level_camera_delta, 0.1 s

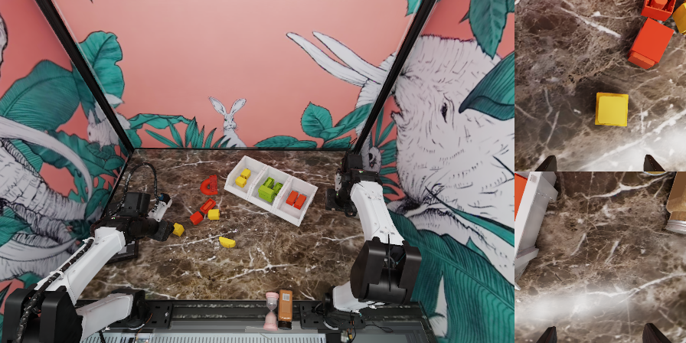R 285 723 429, 4 97 24, 99 -1 -14, 55. L -327 789 382, 14 89 43, 94 1 -33, 55. Camera 887, 1 77 63, 100 -1 0

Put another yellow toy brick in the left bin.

R505499489498503501501 L507504503504505499500
